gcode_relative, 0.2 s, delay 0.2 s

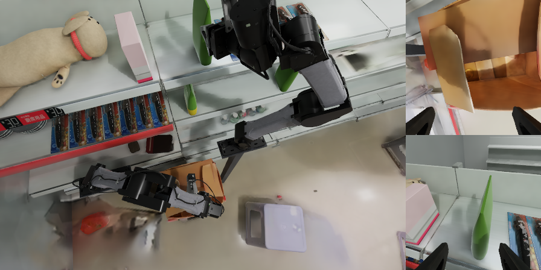R 179 -199 483, 93 24 -28, 25 -97 0, 61. L -142 -3 -130, 29 20 -94, -20 -94 -26, 92. Camera -233 -52 816, 37 -10 -92, -27 -96 0

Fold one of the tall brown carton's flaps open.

T1 G91 G1 X0.0 Y0.0 Z0.0 A0.0 B0.0 C0.0 S59.9
T2 G91 G1 X2.6 Y7.4 Z-17.9 A7.1 B0.3 C3.3 S81.1
